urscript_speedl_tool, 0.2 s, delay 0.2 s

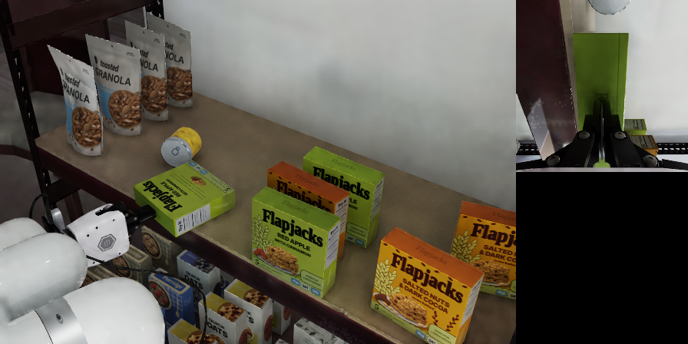R -221 720 918, 76 0 65, 0 -100 0, 0. Camera 744, 0 56 83, 100 0 0

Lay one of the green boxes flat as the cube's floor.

speedl(in_tool([0.000, 0.001, 0.042, 0.00, 0.00, 0.00]), a=5)
rq_move(255)
